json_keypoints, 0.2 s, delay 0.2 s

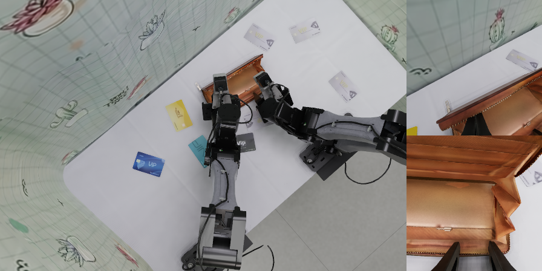R 248 -170 18, 71 -11 -70, -13 -99 2, 37. L 332 -71 94, 70 -50 -51, -57 -82 1, 0. Camera 173 115 1280, 7 -5 -100, -65 -76 0
{"right": {"points": [163.3, -157.5, 101.9, 251.8, -142.1, 17.5, 244.7, -198.2, 18.8]}, "left": {"points": [247.2, -11.2, 155.4, 325.9, -79.1, 94.5, 337.3, -62.7, 94.3]}}

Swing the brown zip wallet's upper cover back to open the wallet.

{"right": {"points": [161.0, -156.9, 99.2, 246.2, -141.4, 11.6, 239.8, -196.5, 13.2]}, "left": {"points": [306.0, -23.6, 169.9, 371.7, -84.5, 89.4, 383.6, -68.4, 89.4]}}
